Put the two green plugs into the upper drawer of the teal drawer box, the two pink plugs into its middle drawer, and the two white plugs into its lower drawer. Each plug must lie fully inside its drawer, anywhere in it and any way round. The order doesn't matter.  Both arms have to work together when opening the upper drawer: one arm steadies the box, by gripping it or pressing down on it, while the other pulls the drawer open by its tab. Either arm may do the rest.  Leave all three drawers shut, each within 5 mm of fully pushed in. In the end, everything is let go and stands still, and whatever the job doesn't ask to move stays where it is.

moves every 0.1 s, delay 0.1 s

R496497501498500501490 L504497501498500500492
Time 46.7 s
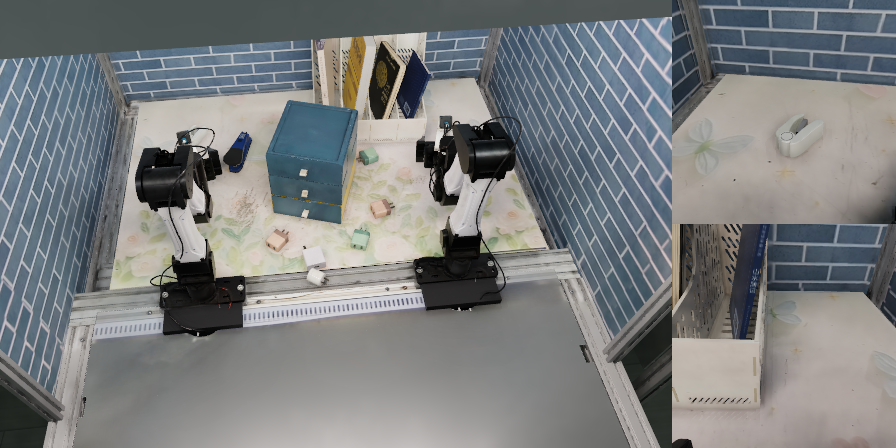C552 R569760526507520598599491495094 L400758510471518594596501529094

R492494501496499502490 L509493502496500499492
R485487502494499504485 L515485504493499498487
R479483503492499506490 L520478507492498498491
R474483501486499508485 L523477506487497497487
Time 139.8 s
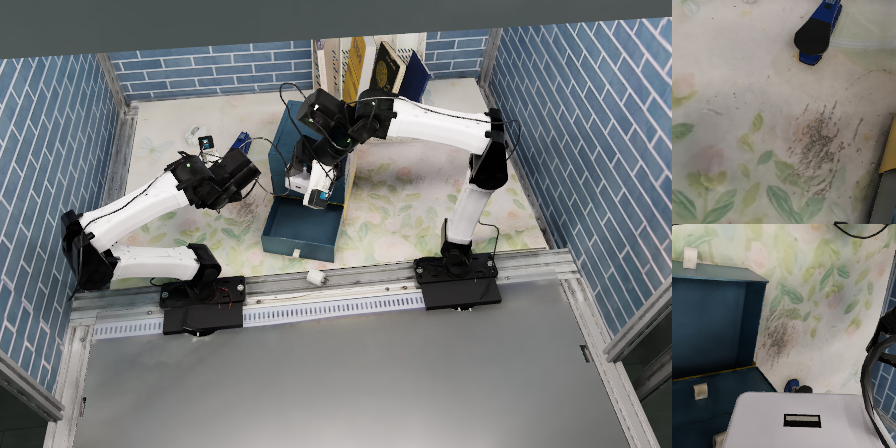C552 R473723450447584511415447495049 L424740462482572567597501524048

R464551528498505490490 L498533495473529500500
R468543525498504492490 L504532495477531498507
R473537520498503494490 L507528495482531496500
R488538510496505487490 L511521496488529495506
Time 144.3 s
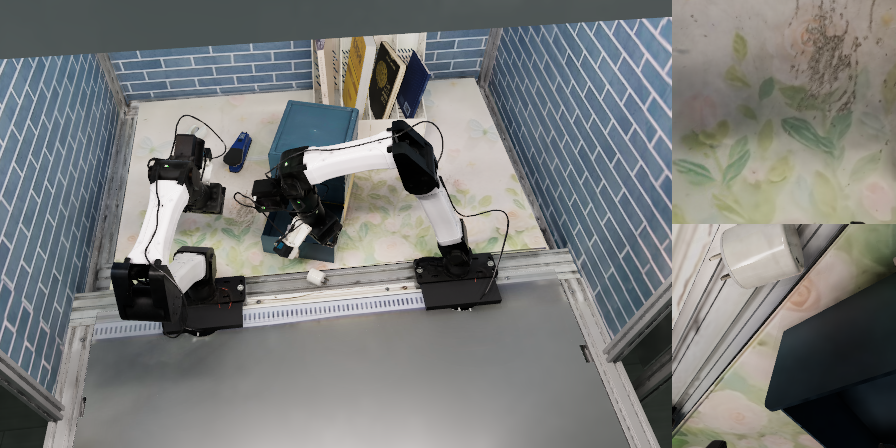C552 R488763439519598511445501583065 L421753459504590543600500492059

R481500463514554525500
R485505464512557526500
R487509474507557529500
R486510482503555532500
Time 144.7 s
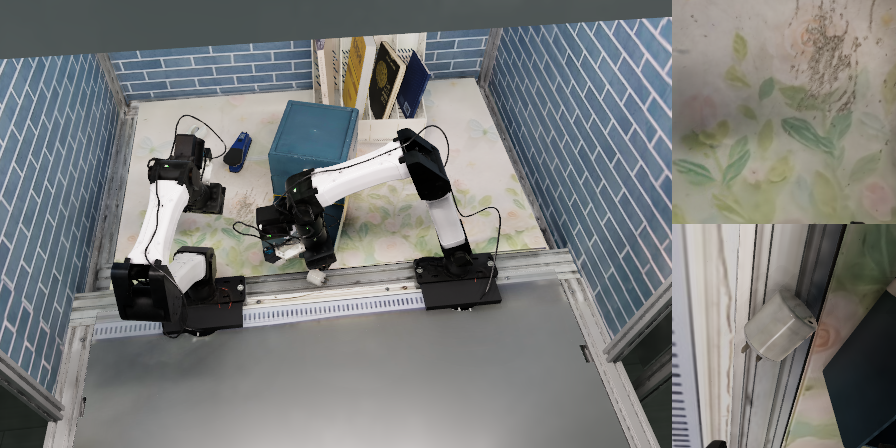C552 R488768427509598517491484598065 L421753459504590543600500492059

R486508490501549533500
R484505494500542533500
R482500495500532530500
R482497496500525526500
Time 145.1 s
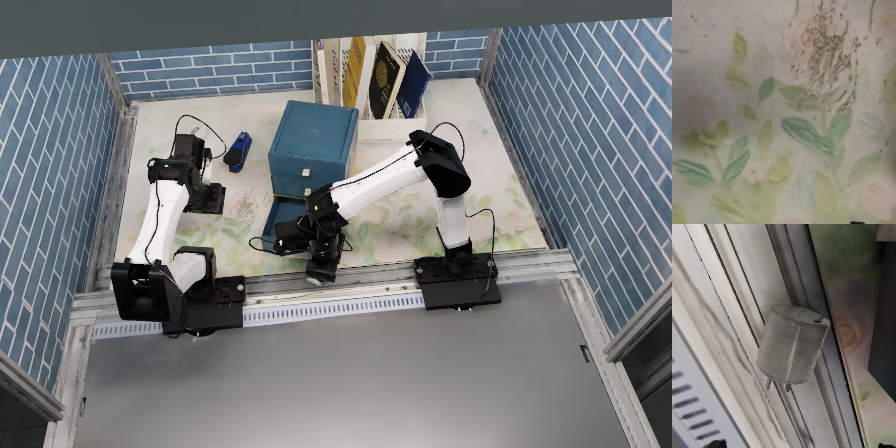C552 R491772425497598518528483595065 L421753459504590543600500492059

R480493498500517521500
R482491499500511515500
R483490500500506512500
R486490500501503510500
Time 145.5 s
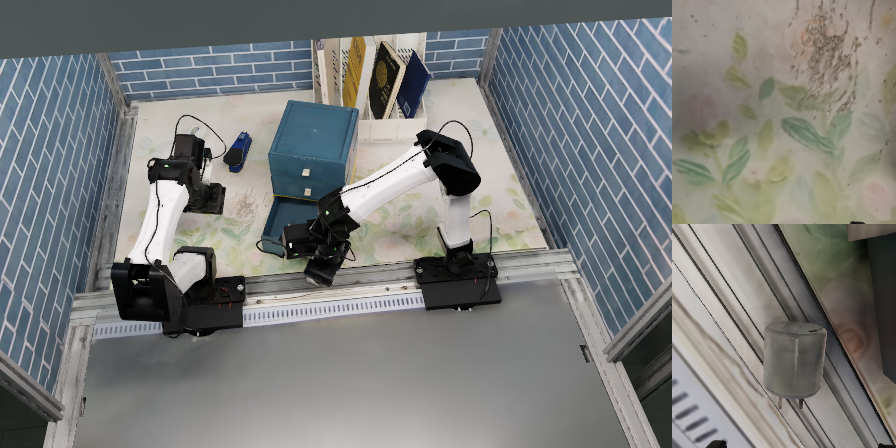C552 R489773425490598519542487590065 L421753459504590543600500492059

R487490500501502509500
R488491500501501508500
R491492500501501507500
R493495499500500504500
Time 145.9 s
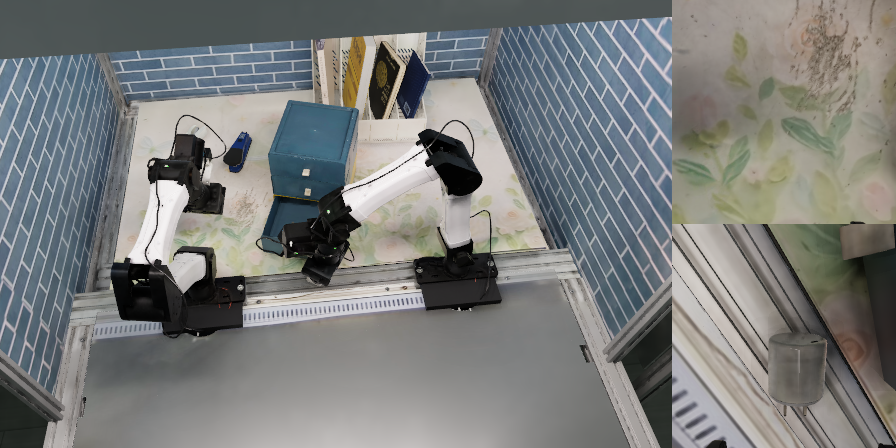C552 R487771425485597520544489589065 L421753459504590543600500492059

R497498500
hold
hold
hold
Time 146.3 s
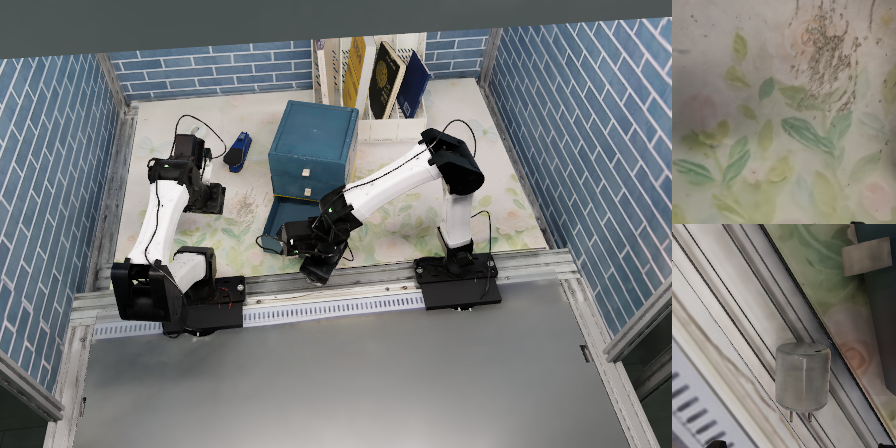C552 R486771425483596520544489589065 L421753459504590543600500492059

hold
R496507503504500498500
R492514506508500496500
R490525509509500495500
R489533510508500495500
R491530509505499497500
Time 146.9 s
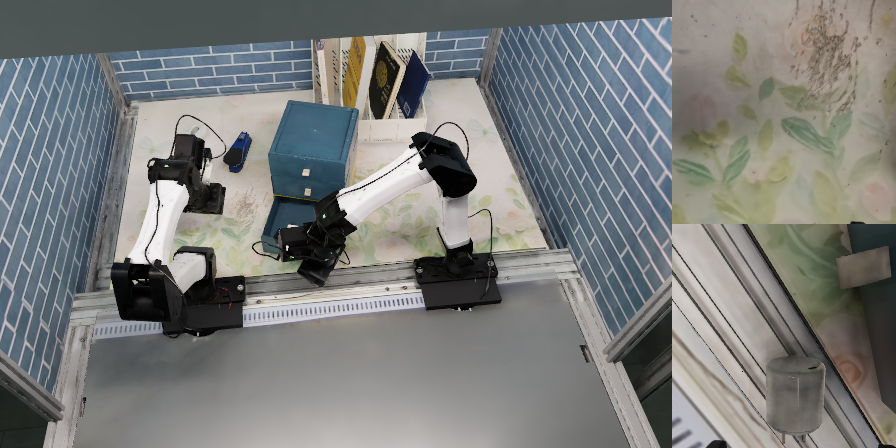C552 R485776427487596526544482588065 L421753459504590543600500492059

R492525509503499499500
R496520508
R498518507
R500515506502500498496
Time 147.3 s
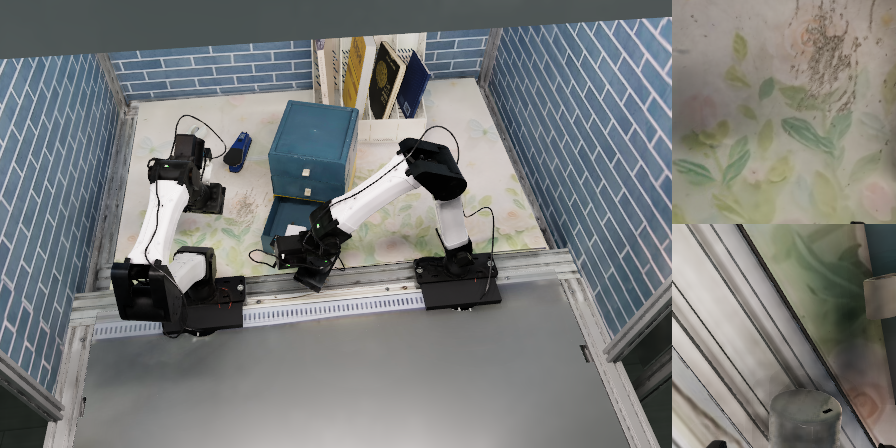C552 R483780428485595528543481588065 L421753459504590543600500492059

R501513505
R502511505501500497493
R502510505501500497495
R503510505501500496493
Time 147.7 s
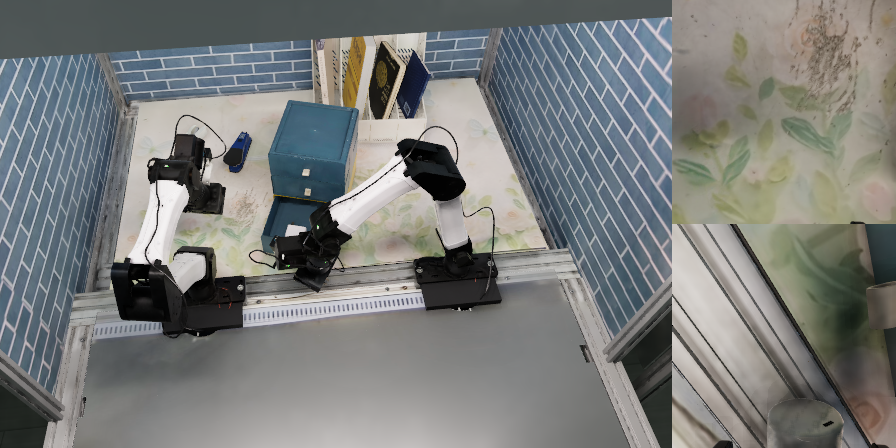C552 R482781428484595528543481588057 L421753459504590543600500492059

R503511504501500496495
R504509503501500497493
R502505502501500498495
R501502501500500499493
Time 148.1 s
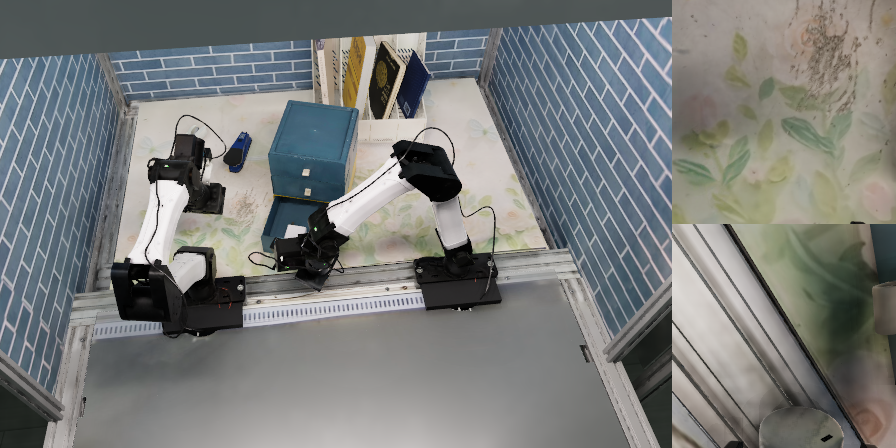C552 R483784429487595529542479588049 L421753459504590543600500492059

R499500501500500500495
R499500500500500500475
R499500500500500500477
R499500500500500500488
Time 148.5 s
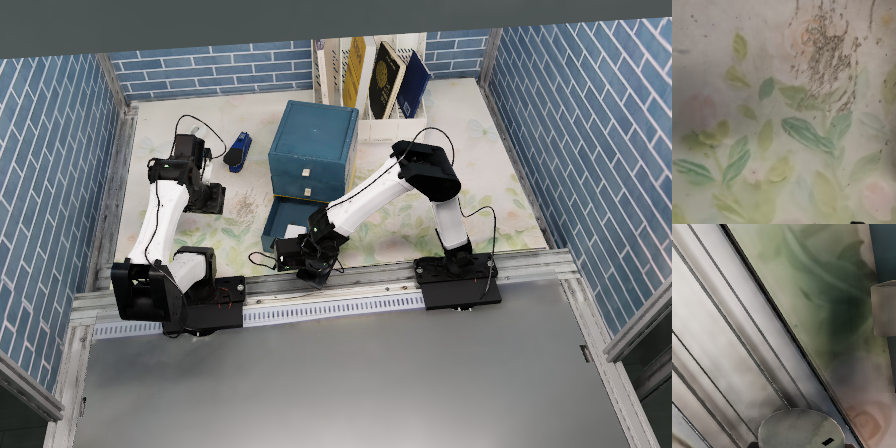C552 R483784429487595529542479588032 L421753459504590543600500492059

R499500499500500500490
R499500499500500500490
R499500499500500500490
R499487498
R500474497
R503456498498498500490
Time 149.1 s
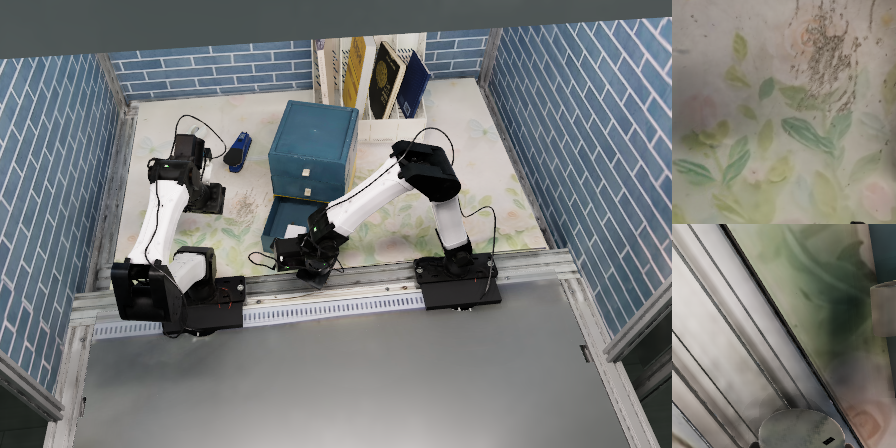C552 R482783429487595529542479588032 L421753459504590543600500492059

R508442499496496499490
R520436506492487497490
R529436510487478495490
R538451511491475495490
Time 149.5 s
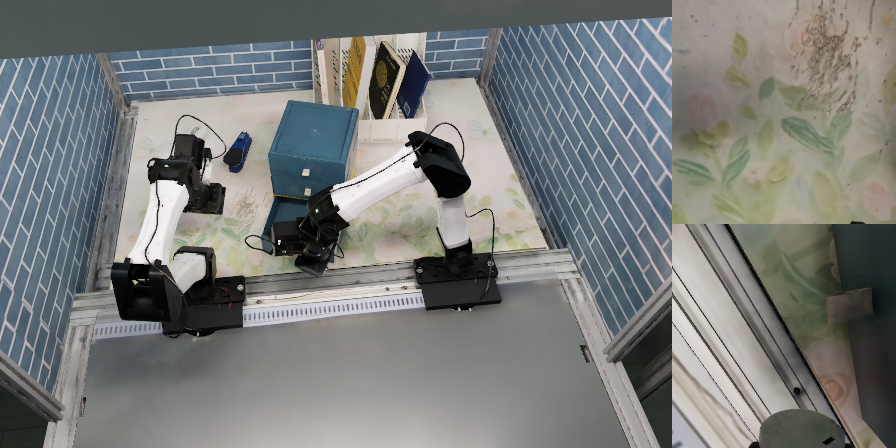C552 R485764433485596523533483593032 L421753459504590543600500492059

R540464504497474498490
R525480506497480500490
R510491514495487500490
R490498531491494501490
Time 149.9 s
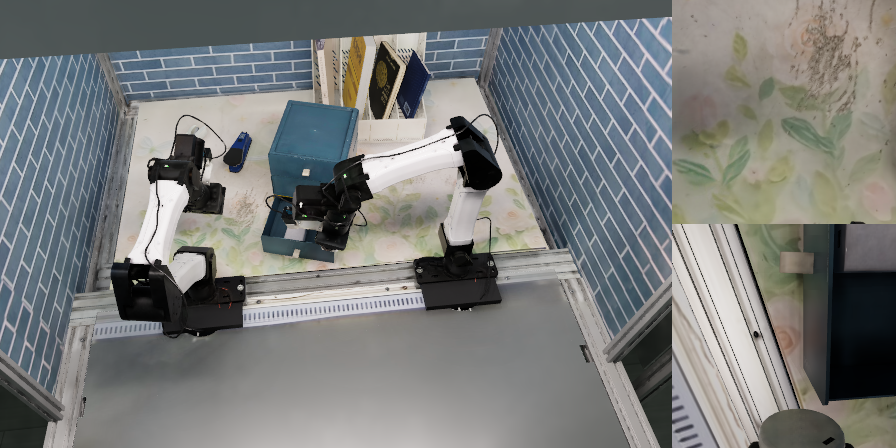C552 R492758436483597519518484597032 L421753459504590543600500492059

R480502544488498504490
R474510543488497506490
R472515537488495509490
R476526523491494509490
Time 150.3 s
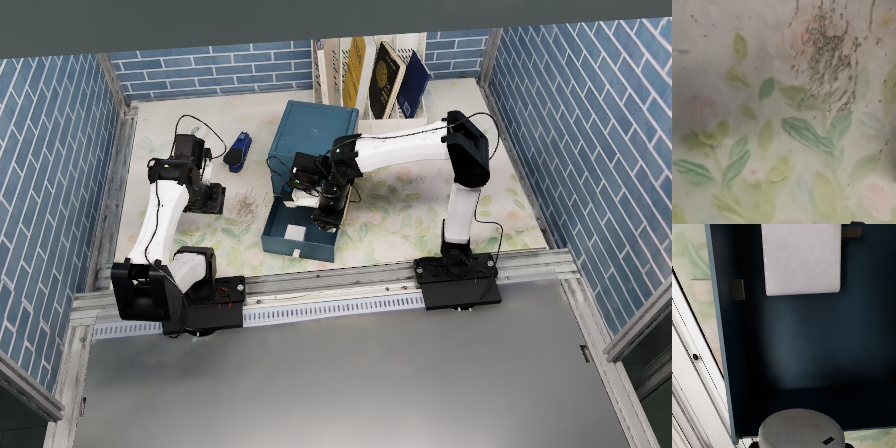C552 R489762455485598513524491597032 L421753459504590543600500492059

R479534512492494510490
R486538501494494508490
R489536497495495507490
R488524496496496507490
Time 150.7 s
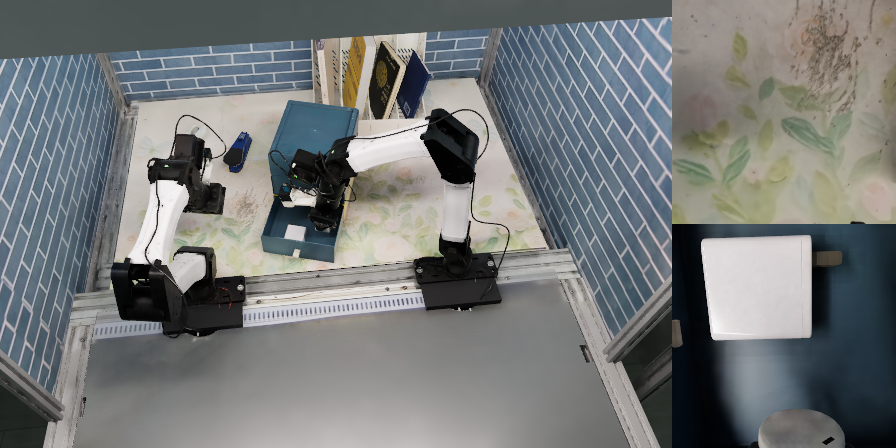C552 R487776459482598507520496598032 L421753459504590543600500492059

R488515496497497507490
R489506496497498507490
R492502495497499506490
R494500495497499505490
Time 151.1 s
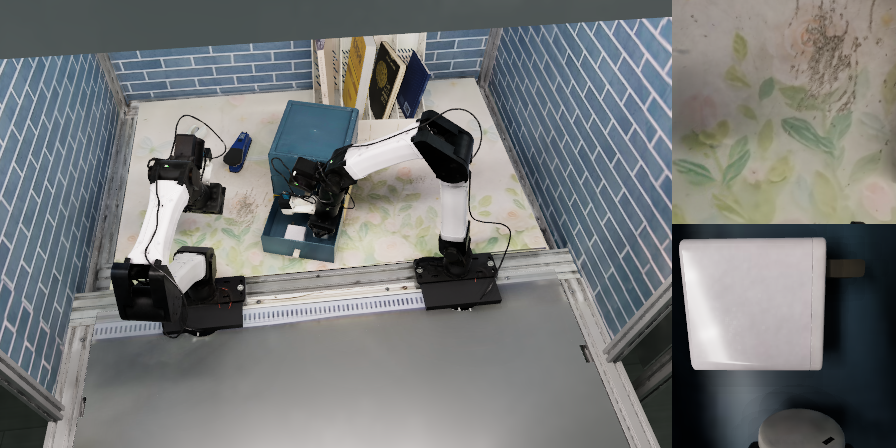C552 R485779460479597508519497598032 L421753459504590543600500492059

R496499494497499504490
R497499494497499503490
R498499494497499502490
R498499494497499502490
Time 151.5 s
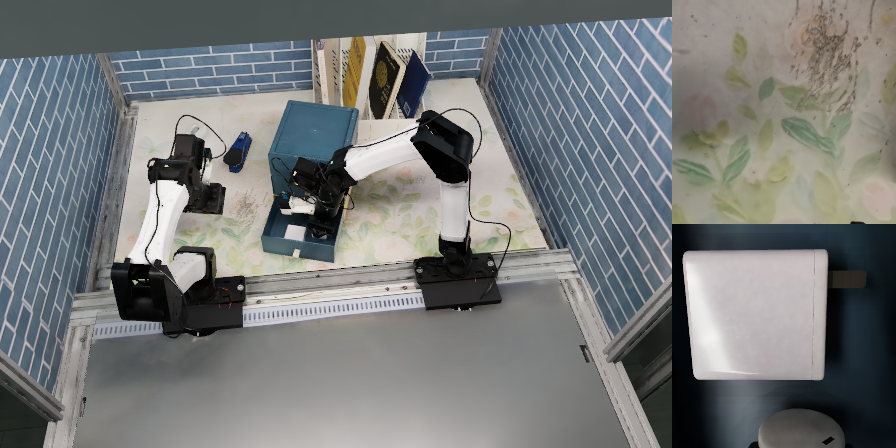C552 R484779459477597506519498598032 L421753459504590543600500492059

R498498496498499502490
R499498497
R499497499
R499497500
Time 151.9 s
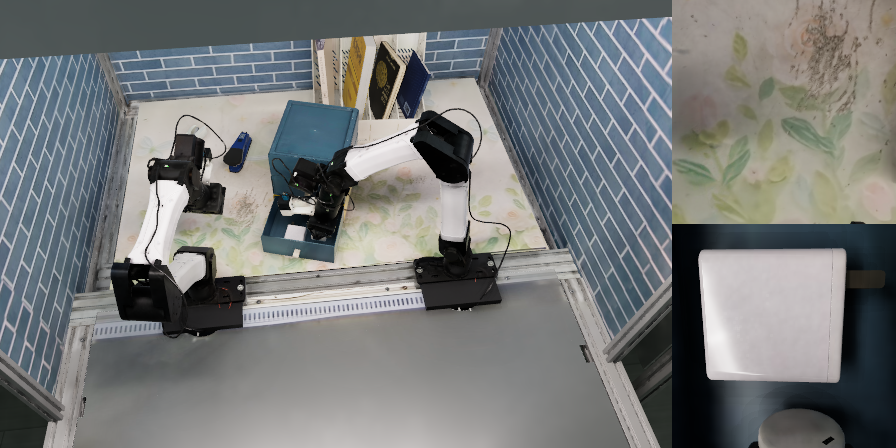C552 R484780458477597504518500598032 L421753459504590543600500492059

R499497501
R499497501
R499497501
R500497500
R500497501
hold
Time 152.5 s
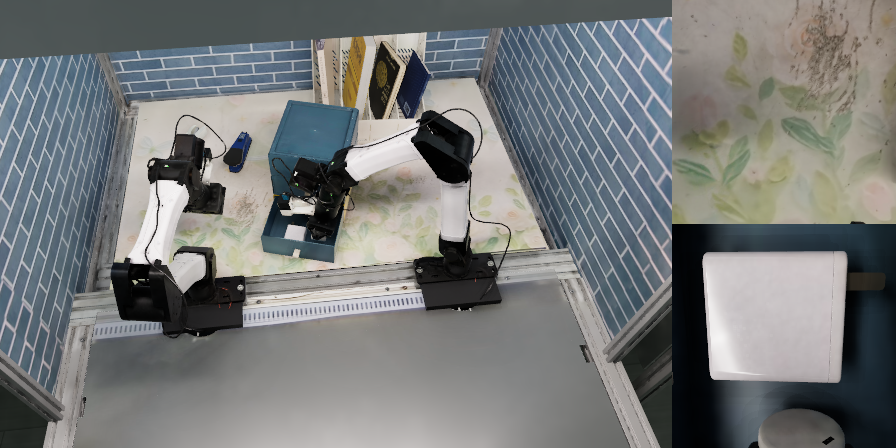C552 R484779458476597505518500598032 L421753459504590543600500492059

hold
hold
hold
R500500500500500499519
R500499500500500499519
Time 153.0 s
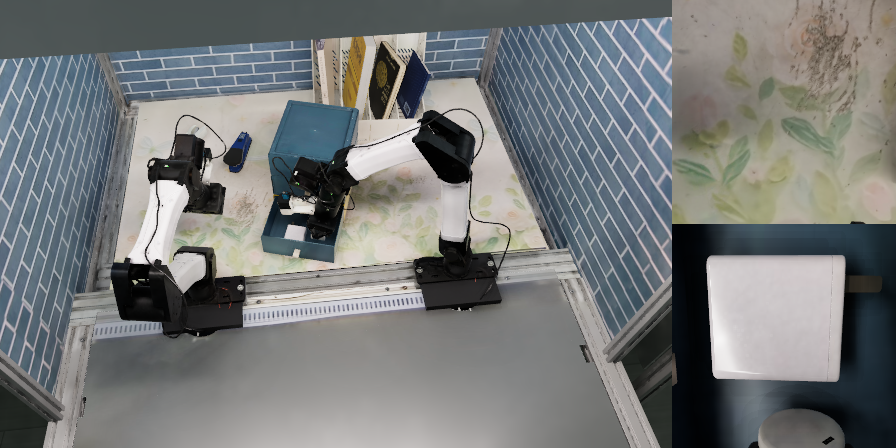C552 R484779458475597505518500598036 L421753459504590543600500492059

R500488500500500499514
R500477500
R501459498502501500500
R503446496504502500500
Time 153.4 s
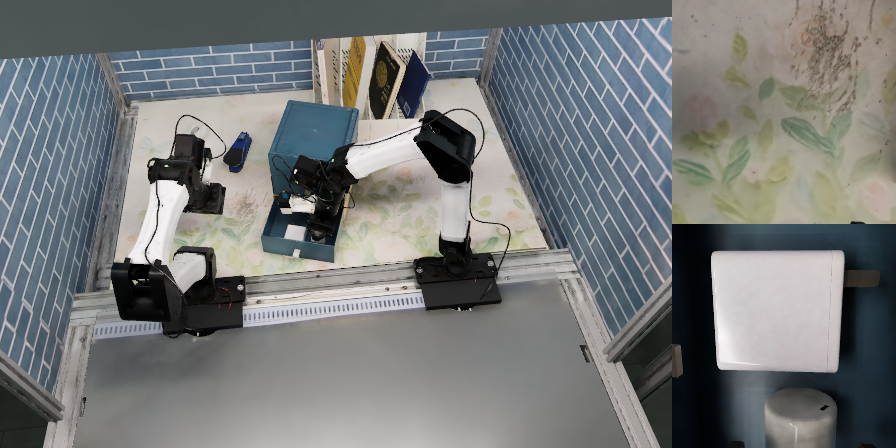C552 R484774458476597505518500598050 L421753459504590543600500492059

R514448490508503499500
R525456483512505497500
R541471477519508498500
R550479478525512500500
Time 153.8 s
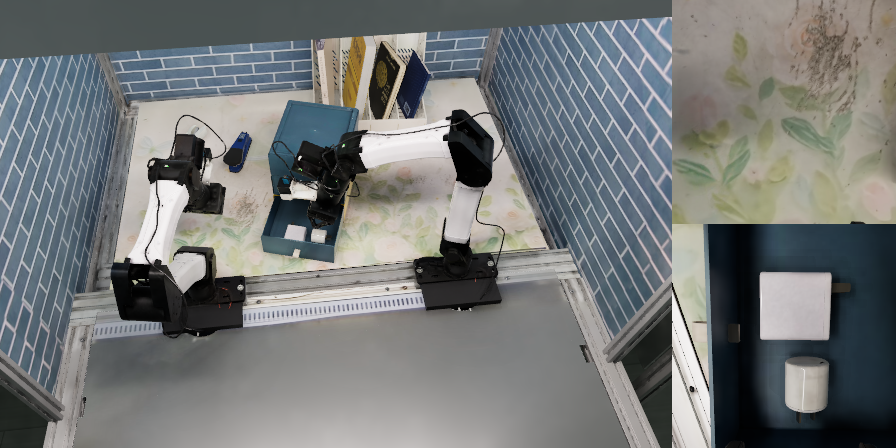C552 R487757452471595514518491598050 L421753459504590543600500492059

R548491486526514503494
R538495496526516507494
R514501503521515509490
R495503502517514511493
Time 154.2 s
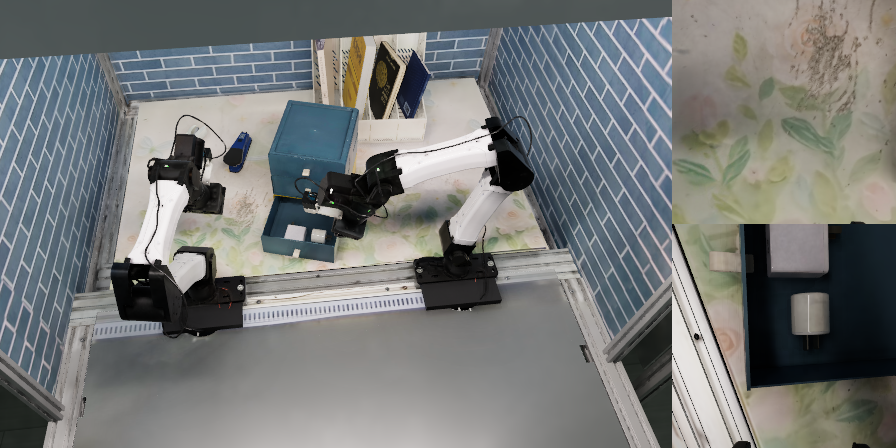C552 R500756444469588536524470592042 L421753459504590543600500492059

R470507498513512512490
R453512493511510513493
R441518486511510516490
R432515479512510523493
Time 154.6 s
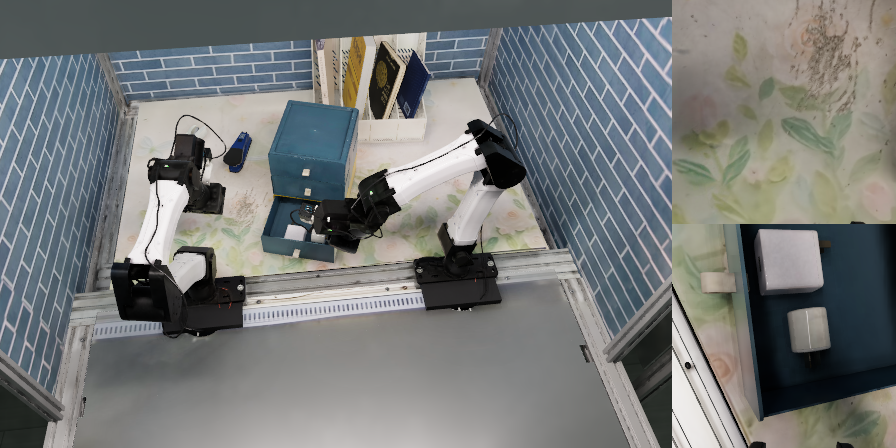C552 R492762441467582547532462587029 L421753459504590543600500492059

R432507479511509526491
R437503482510509526494
R452505492508508523500
R465510498506507519500
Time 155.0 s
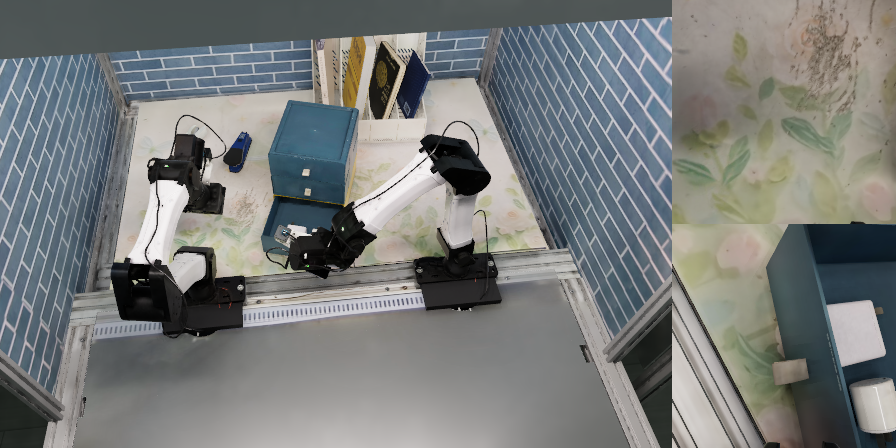C552 R474768434454569556543462582020 L421753459504590543600500492059

R480514509505505513500
R491517517504504509500
R498513523504504505500
R498507527504503504500
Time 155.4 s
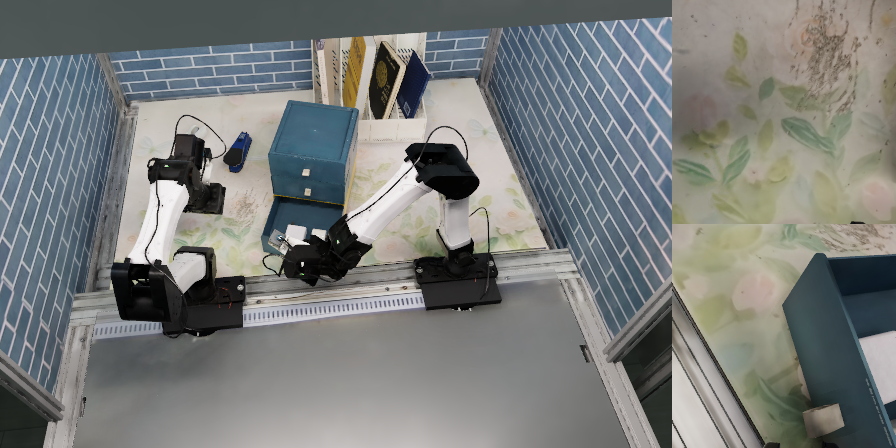C552 R472773436450565557547465581020 L421753459504590543600500492059

R499501531503502503500
R501499534503501503500
R501495537502500503500
R501494539501500503500
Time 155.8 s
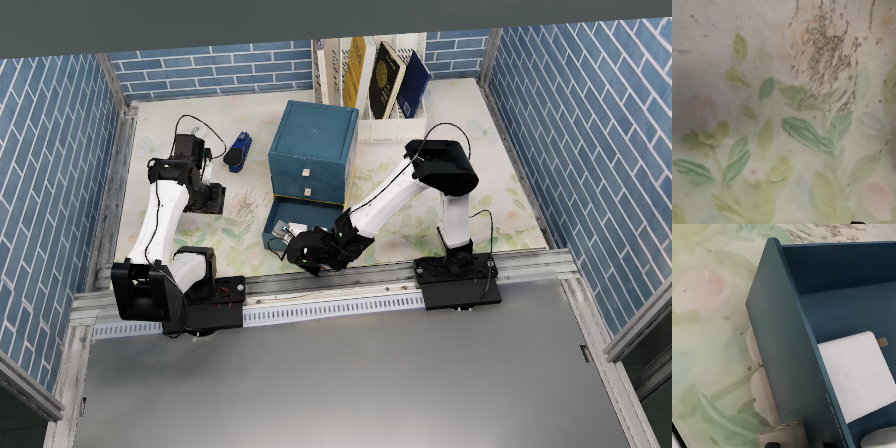C552 R474774449452564560549463579020 L421753459504590543600500492059

R501494540501499503500
R501495540501499503500
R501495537502498503500
R500495535502498503500
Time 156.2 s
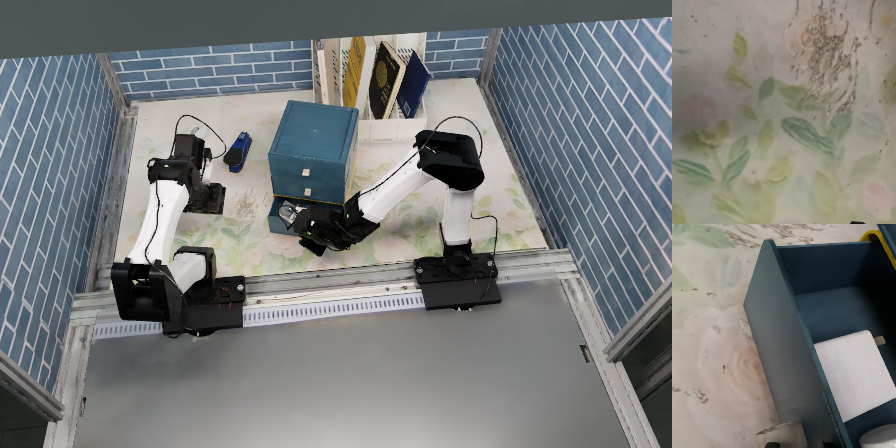C552 R477774462452564560550464578020 L421753459504590543600500492059

R499495531501498503500
R498495529501498503500
R497495524501498503500
R497495519501498503500
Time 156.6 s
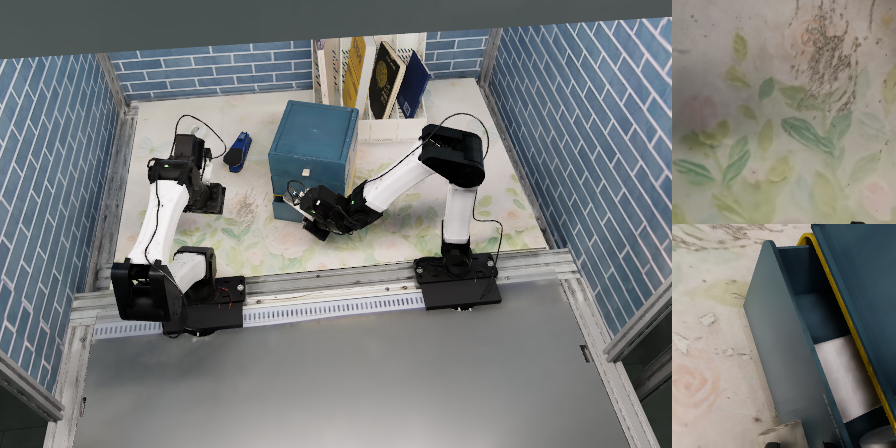C552 R478774471452564560550463579020 L421753459504590543600500492059

R497495513501498503500
R496495510501499503500
R496495506501499503500
R496495505501500504500
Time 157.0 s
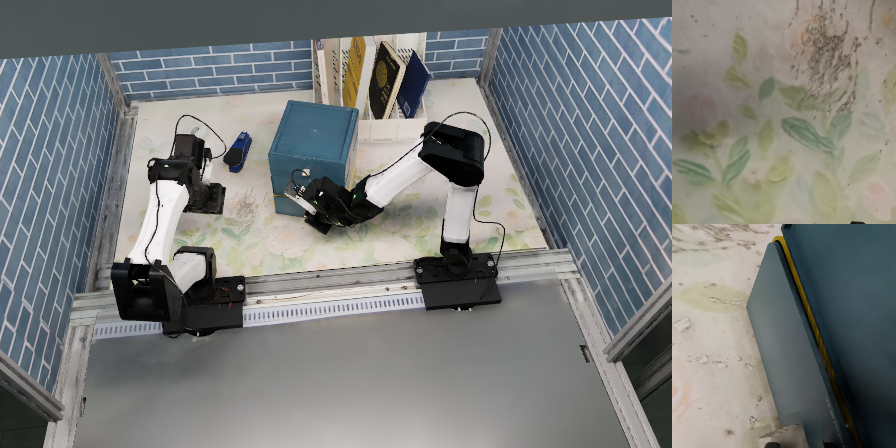C552 R478774474451565559548463580020 L421753459504590543600500492059

R496495504501500504500
R497495503501501504500
R497495503501501503500
R497495503501501503500
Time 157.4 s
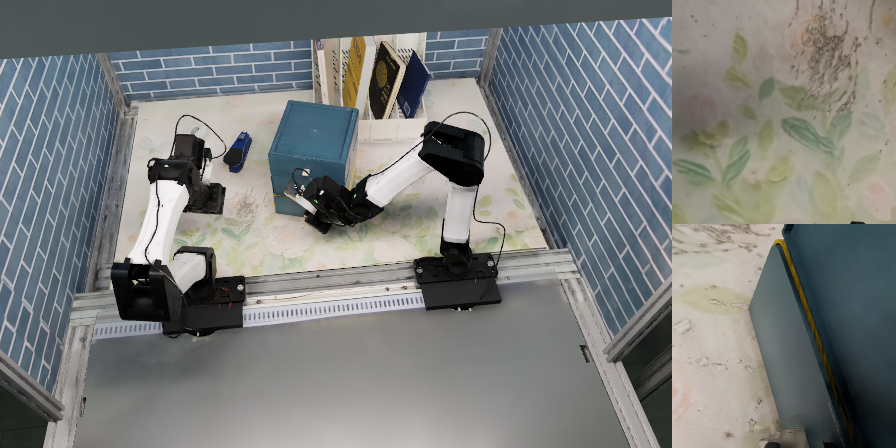C552 R478774474451564559548464580020 L421753459504590543600500492059

R497496503501501503500
R498497503
R499498502
hold
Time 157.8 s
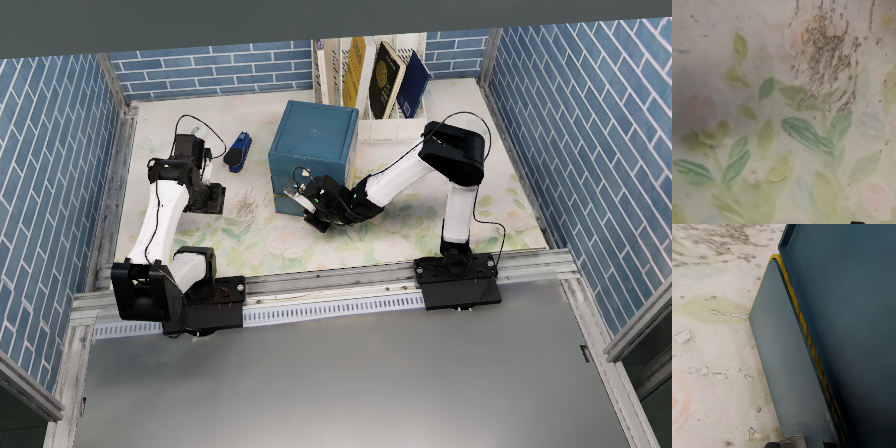C552 R477773474449563559549465580020 L421753459504590543600500492059

hold
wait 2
R503498490
R504495479
R512493471499506499500
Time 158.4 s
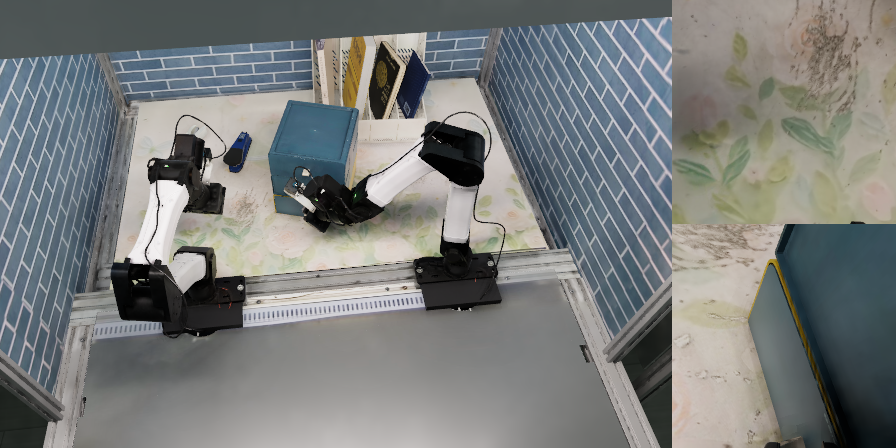C552 R477772473449561560550465579020 L421753459504590543600500492059

R518495464497509498500
R532499472496518498500
R542500483497525498500
R548496490497526499500
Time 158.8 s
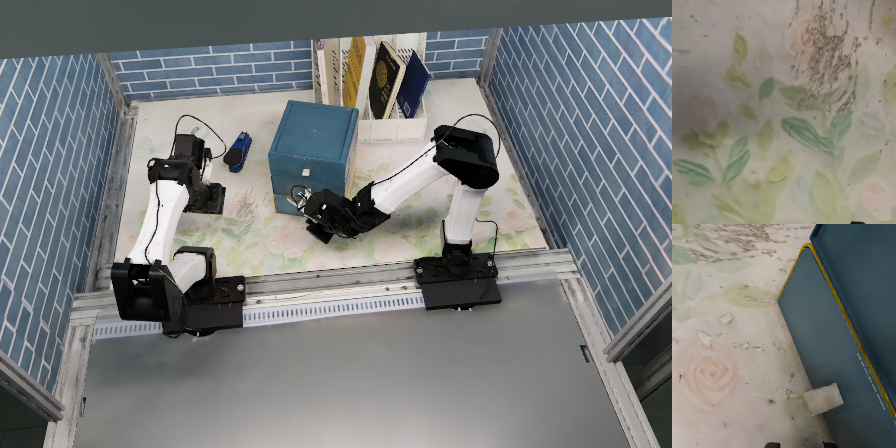C552 R483770463454563563558468575020 L421753459504590543600500492059

R549491493498524500500
R536488490496509498500
R524490486494494496500
R520494481492480494515
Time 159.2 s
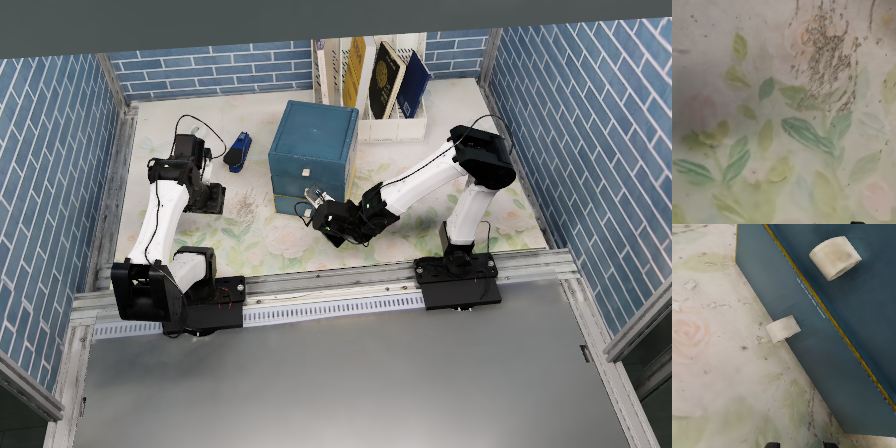C552 R493764459458564564567474569023 L421753459504590543600500492059

R520501474489471492515
R519504472490467492521
R515505471490467493513
R512508474492471493520
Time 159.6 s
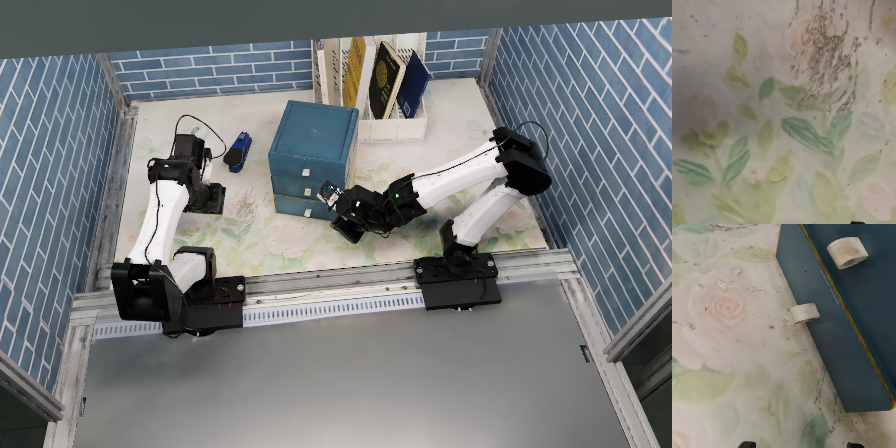C552 R498761454443568546547482586050 L421753459504590543600500492059

R510510476494475493513
R507512481496482493507
R505512486497488493500
R504511490497493494500
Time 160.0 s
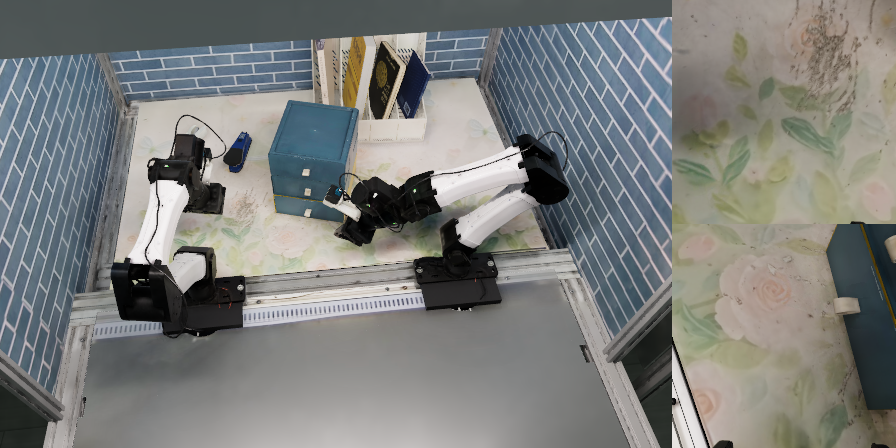C552 R499761450438570535534483593059 L421753459504590543600500492059

R504510492498495494500
R504509494498496495500
R504509494498497495500
R504508495498497495500
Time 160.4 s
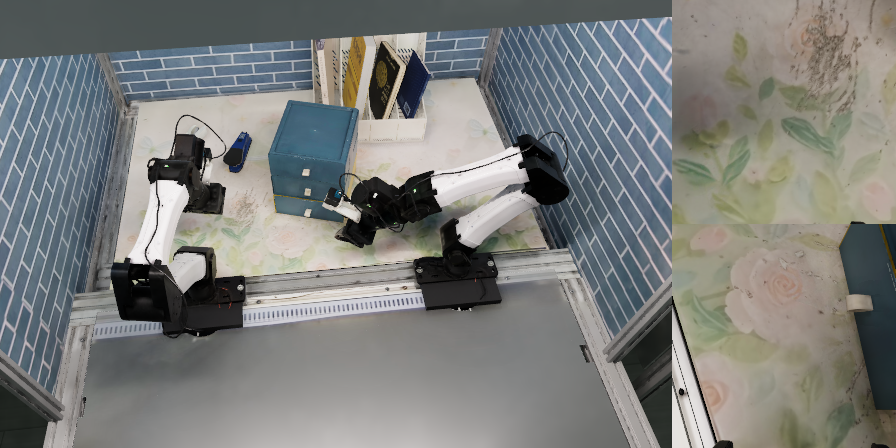C552 R499762449438571533531484594059 L421753459504590543600500492059

R503507497499498496500
R501504498
hold
hold
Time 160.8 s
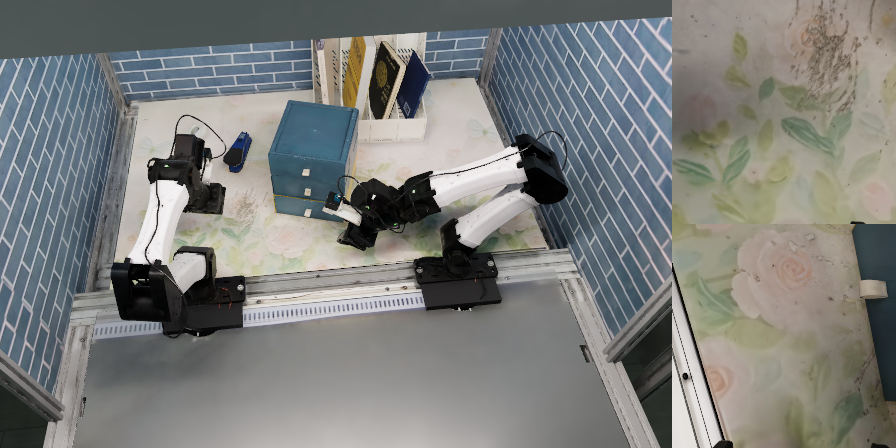C552 R500764448440574531528484594059 L421753459504590543600500492059

R499498500
R499498501
R499498501
R499498500
R499498500
R499498501
R499498501
R499498500
R499498500
R499498500
R499498501
R499498501
R499498500
R499498500
R499498500
R499498501
R499498501
R499498501
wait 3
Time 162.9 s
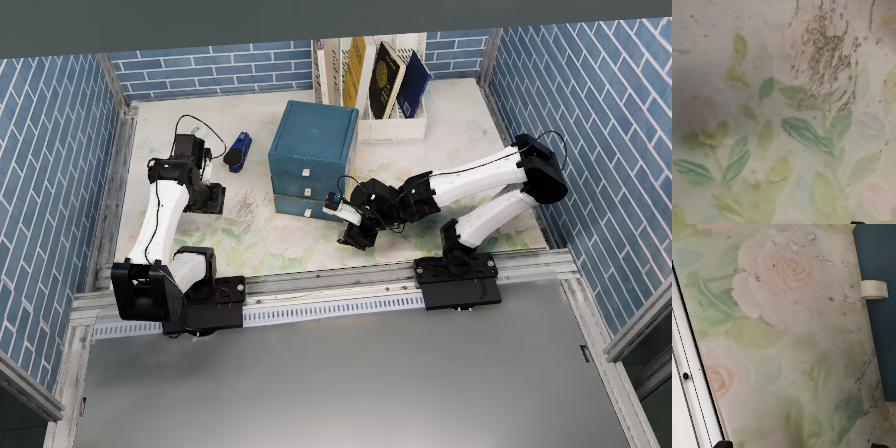C552 R500764448440574531528484594059 L421753459504590543600500492059

hold
hold
hold
hold
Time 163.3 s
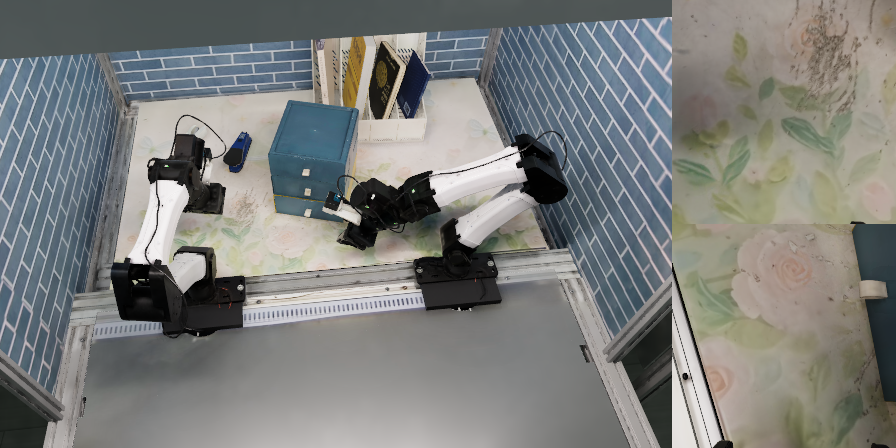C552 R500764448440574531528484594059 L421753459504590543600500492059

done
